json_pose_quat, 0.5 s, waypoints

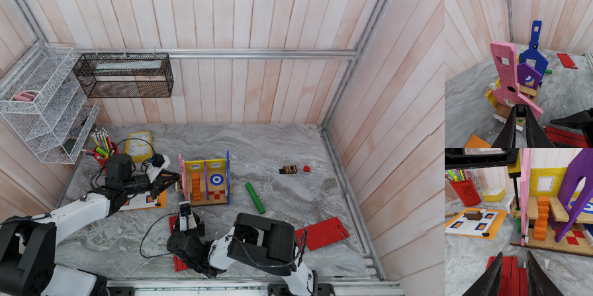R 247 63 68, 92 26 -28, 26 -96 -7, 35. L 331 93 170, 40 -85 -34, -90 -43 1, 16. Camera -124 -62 877, 64 -1 -77, -1 -100 0
{"right": {"position": [0.247, 0.063, 0.068], "rotation": [0.104, -0.796, -0.084, -0.590], "gripper": 0.035}, "left": {"position": [0.331, 0.093, 0.170], "rotation": [0.311, 0.693, -0.433, 0.485], "gripper": 0.016}}

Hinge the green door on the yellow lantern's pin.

{"right": {"rotation": [0.104, -0.796, -0.084, -0.591]}, "left": {"position": [0.334, 0.091, 0.150], "rotation": [0.300, 0.696, -0.439, 0.483], "gripper": 0.014}}
